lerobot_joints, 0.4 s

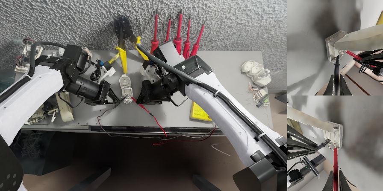R joints 33 146 125 -60 -41 23, 374 74 50, -26 63 -73, 15 -72 -68, 9. L joints -5 126 88 -59 45 1, 369 159 42, -15 -69 -71, 1 -72 70, 8. Camera 259 38 622, 23 5 -97, 7 -100 -3
{"right_j1.pos": 33.5, "right_j2.pos": 145.7, "right_j3.pos": 125.2, "right_j4.pos": -59.9, "right_j5.pos": -41.2, "right_j6.pos": 22.8, "right_grip.pos": 9, "left_j1.pos": -5.0, "left_j2.pos": 126.4, "left_j3.pos": 88.1, "left_j4.pos": -59.3, "left_j5.pos": 45.0, "left_j6.pos": 1.0, "left_grip.pos": 9}

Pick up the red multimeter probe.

{"right_j1.pos": 33.7, "right_j2.pos": 138.1, "right_j3.pos": 118.8, "right_j4.pos": -58.7, "right_j5.pos": -38.3, "right_j6.pos": 23.9, "right_grip.pos": 0, "left_j1.pos": -5.4, "left_j2.pos": 118.5, "left_j3.pos": 83.7, "left_j4.pos": -58.6, "left_j5.pos": 42.9, "left_j6.pos": -2.7, "left_grip.pos": 0}
